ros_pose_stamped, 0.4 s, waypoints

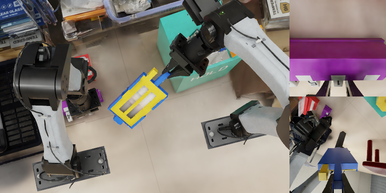R 174 -68 341, -21 67 -72, -76 -57 -31, 14. L 178 186 31, -18 -3 -98, 13 -99 1, 26. Camera -8 36 1157, 16 -4 -99, -23 -97 0
right_pose: {position: {x: 0.1736, y: -0.0678, z: 0.3412}, orientation: {x: -0.853, y: 0.361, z: 0.243, w: 0.287}}
right_gripper: {position: 0.0139}
left_pose: {position: {x: 0.1782, y: 0.1858, z: 0.0306}, orientation: {x: 0.994, y: 0.063, z: -0.092, w: 0.011}}
left_gripper: {position: 0.0259}

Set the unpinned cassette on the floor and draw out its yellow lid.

right_pose: {position: {x: 0.1738, y: -0.0675, z: 0.3414}, orientation: {x: -0.853, y: 0.361, z: 0.243, w: 0.287}}
right_gripper: {position: 0.0000}
left_pose: {position: {x: 0.2009, y: 0.1877, z: 0.1443}, orientation: {x: 0.954, y: 0.277, z: -0.076, w: 0.089}}
left_gripper: {position: 0.0247}
